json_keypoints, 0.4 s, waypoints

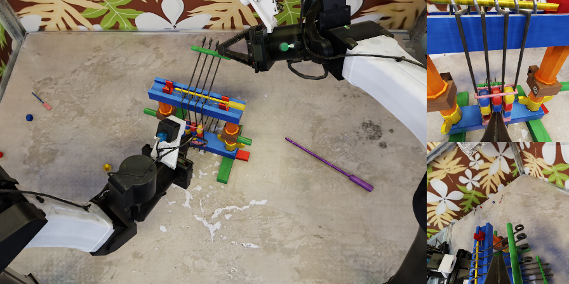R 433 -17 258, 18 92 -35, 80 -34 -49, 0. L 328 57 108, 85 -46 -25, -47 -88 1, 0. Camera -6 -5 720, 48 1 -88, 1 -100 -1
{"right": {"points": [411.1, -127.6, 299.8, 425.2, -13.8, 263.1, 441.3, -20.7, 253.4]}, "left": {"points": [226.0, 112.0, 138.0, 323.5, 47.8, 108.5, 333.0, 65.4, 108.3]}}

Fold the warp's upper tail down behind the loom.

{"right": {"points": [424.6, -131.1, 279.0, 436.4, -17.0, 242.3, 451.5, -23.9, 231.1]}, "left": {"points": [227.7, 108.0, 134.1, 326.0, 44.7, 105.4, 335.4, 62.4, 105.3]}}
